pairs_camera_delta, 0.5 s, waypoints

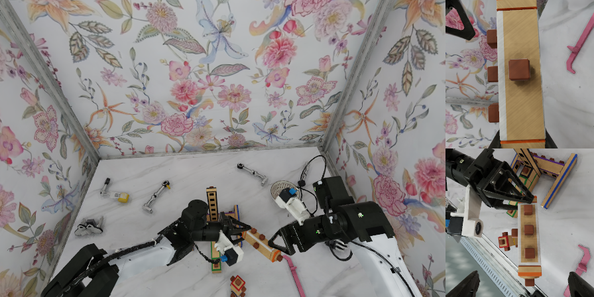R 158 239 625, -59 43 69, 73 -8 68, 83. L 73 261 728, 96 11 26, -20 92 35, 31. Camera 866, -2 -70 -72

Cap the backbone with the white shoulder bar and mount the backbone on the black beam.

R: position x=-43 y=+34 z=+51 rotation rx=+0.6 ry=-0.3 rz=+0.1 grip=+1 | L: position x=-1 y=-2 z=-3 rotation rx=-0.1 ry=+0.5 rz=-0.3 grip=-31
